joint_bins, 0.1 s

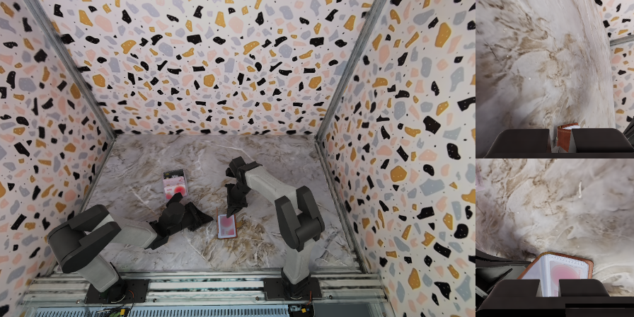R joints 28 105 76 -54 -25 24, 244 -78 72, -9 43 -90, 6 -90 -44, 0. L joints -44 97 26 42 2 -70, 248 -4 26, 60 -63 -49, 9 -56 82, 0. Camera -123 -90 870, 64 -3 -77, -2 -100 2

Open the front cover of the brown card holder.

128 128 127 129 127 128 0 128 128 128 128 128 128 0
